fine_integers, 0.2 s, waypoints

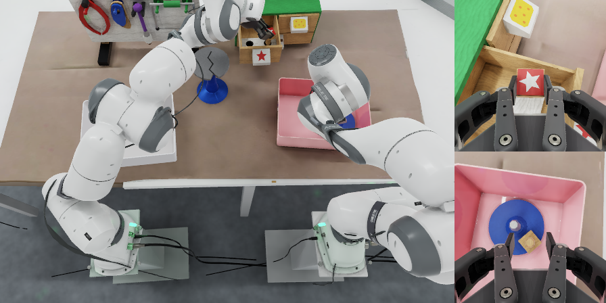R 341 -383 143, 3 -43 -90, -100 -6 0, 46. L 660 -155 176, 20 -60 -77, -94 -33 1, 38. Camera -192 -12 1110, 38 1 -92, 0 -100 -1
34057,-38342,14328,20468,-19198,4606,4631,66047,-15505,17572,21504,-15263,7588,3768

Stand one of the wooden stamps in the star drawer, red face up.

34105,-38318,14310,20533,-19140,4561,4591,65704,-15326,16498,21403,-15307,7668,23
